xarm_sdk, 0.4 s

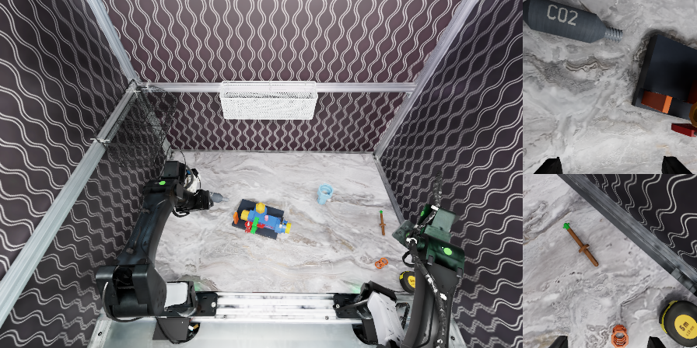R 168 -420 223, 44 -41 -80, -72 -69 -5, 48. L 299 271 188, 35 -24 -91, 1 -97 26, 65. Camera -104 45 890, 62 1 -79, 1 -100 0
right.set_servo_cartesian([168.0, -419.9, 223.4, -176.7, -37.0, -48.4])
right.set_gripper_position(435)
left.set_servo_cartesian([299.2, 270.5, 188.2, 164.0, -19.5, 6.0])
left.set_gripper_position(588)

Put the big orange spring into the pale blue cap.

right.set_servo_cartesian([126.9, -414.3, 179.5, -180.2, -27.7, -44.5])
right.set_gripper_position(455)
left.set_servo_cartesian([299.0, 270.5, 188.3, 164.0, -19.5, 6.0])
left.set_gripper_position(594)
